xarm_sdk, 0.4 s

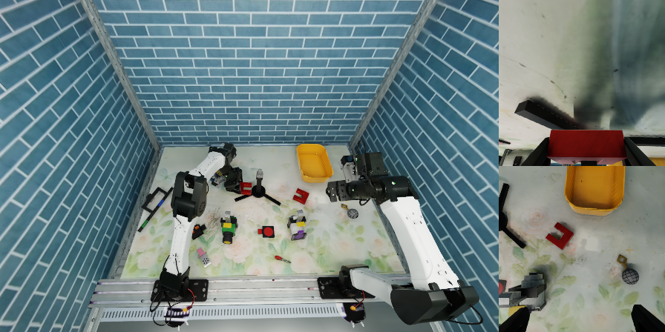R 270 -282 249, 51 5 -86, 11 -99 0, 92. L 428 91 40, -6 -42 -91, 99 -10 -2, 62. Camera -127 61 877, 64 -2 -77, -2 -100 1
right.set_servo_cartesian([270.1, -282.3, 249.2, 180.0, -31.2, 6.2])
right.set_gripper_position(850)
left.set_servo_cartesian([428.3, 91.3, 40.4, -178.5, 24.8, 84.8])
left.set_gripper_position(575)

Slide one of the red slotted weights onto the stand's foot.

right.set_servo_cartesian([270.1, -282.3, 249.1, 180.0, -31.2, 6.1])
left.set_servo_cartesian([430.2, 76.0, 39.6, -180.7, 23.5, 84.6])
left.set_gripper_position(191)
